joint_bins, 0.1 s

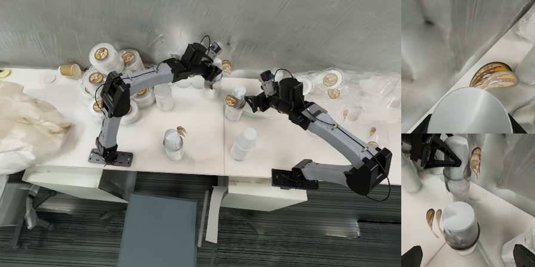R joints 41 66 54 -19 -2 -1, 279 -183 253, 63 59 -50, 68 -73 0, 92. L joints -46 120 104 -15 -1 0, 425 -7 220, 61 -61 -52, -71 -70 0, 67. Camera -272 -4 984, 42 3 -91, 11 -99 2

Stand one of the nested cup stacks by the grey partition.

130 130 126 134 128 128 255 129 131 130 128 128 128 111
